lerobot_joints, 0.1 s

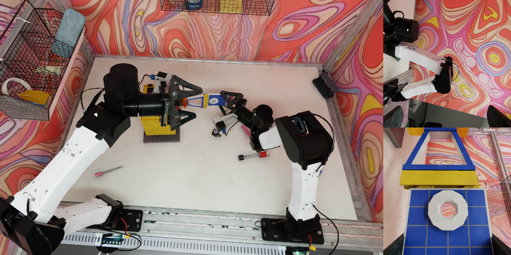R joints 19 125 49 78 -32 -90, 453 -60 110, 64 77 2, -3 0 100, 78. L joints -26 68 67 -16 51 -86, 252 40 362, 22 -96 -18, 19 -14 97, 91. Camera -87 24 853, 48 3 -88, 6 -100 0
{"right_j1.pos": 18.5, "right_j2.pos": 125.1, "right_j3.pos": 49.1, "right_j4.pos": 77.8, "right_j5.pos": -31.7, "right_j6.pos": -90.1, "right_grip.pos": 85, "left_j1.pos": -25.7, "left_j2.pos": 67.5, "left_j3.pos": 67.4, "left_j4.pos": -16.0, "left_j5.pos": 50.5, "left_j6.pos": -85.8, "left_grip.pos": 100}

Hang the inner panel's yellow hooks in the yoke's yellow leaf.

{"right_j1.pos": 19.3, "right_j2.pos": 125.5, "right_j3.pos": 49.3, "right_j4.pos": 77.9, "right_j5.pos": -31.9, "right_j6.pos": -89.6, "right_grip.pos": 40, "left_j1.pos": -25.7, "left_j2.pos": 67.5, "left_j3.pos": 67.4, "left_j4.pos": -16.0, "left_j5.pos": 50.5, "left_j6.pos": -85.8, "left_grip.pos": 100}
